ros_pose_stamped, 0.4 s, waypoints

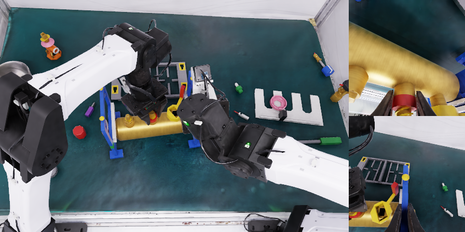R 299 -62 193, 86 12 -50, 16 -99 4, 9. L 292 47 99, -21 -18 -96, 61 -79 1, 28. Camera -14 21 724, 44 -5 -90, -2 -100 5
right_pose: {position: {x: 0.2985, y: -0.0619, z: 0.1928}, orientation: {x: -0.862, y: -0.081, z: -0.499, w: 0.021}}
right_gripper: {position: 0.0088}
left_pose: {position: {x: 0.2923, y: 0.0466, z: 0.0987}, orientation: {x: 0.937, y: 0.321, z: -0.129, w: 0.051}}
left_gripper: {position: 0.0284}

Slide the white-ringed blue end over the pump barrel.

right_pose: {position: {x: 0.2988, y: -0.0608, z: 0.1884}, orientation: {x: -0.861, y: -0.079, z: -0.501, w: 0.029}}
right_gripper: {position: 0.0000}
left_pose: {position: {x: 0.2931, y: 0.0473, z: 0.0920}, orientation: {x: 0.938, y: 0.321, z: -0.124, w: 0.051}}
left_gripper: {position: 0.0000}
